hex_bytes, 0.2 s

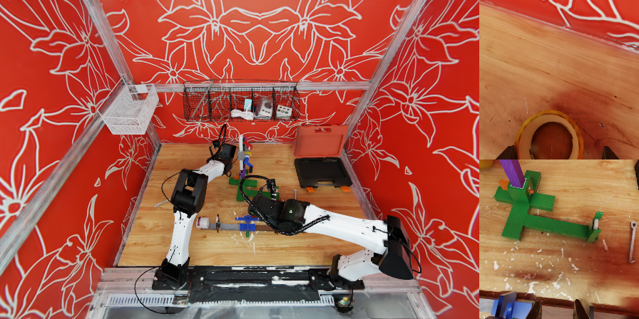R 108 707 367, -4 73 68, 100 -1 7, 24. L -128 820 701, -32 63 71, 92 1 40, 68. Camera 881, -1 76 65, 100 1 0

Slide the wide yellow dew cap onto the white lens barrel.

800800800800800800C117FD8057FF80A7FD806498
